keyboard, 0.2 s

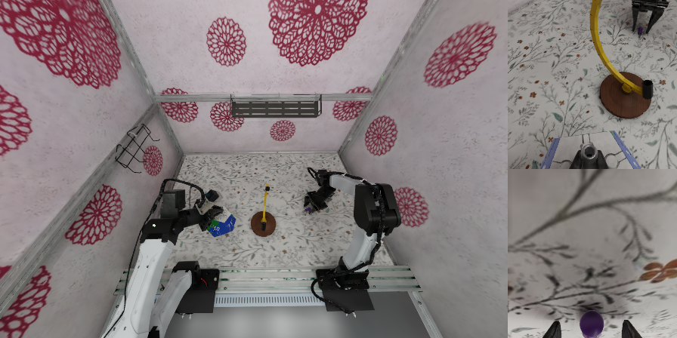R 294 782 369, -32 94 -15, 39 -1 -92, 44. L -137 583 269, 67 57 47, 58 -1 -81, 10. Camera 799, 0 77 64, 100 0 0

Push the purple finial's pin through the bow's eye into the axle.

R> r1 x1 L> x10
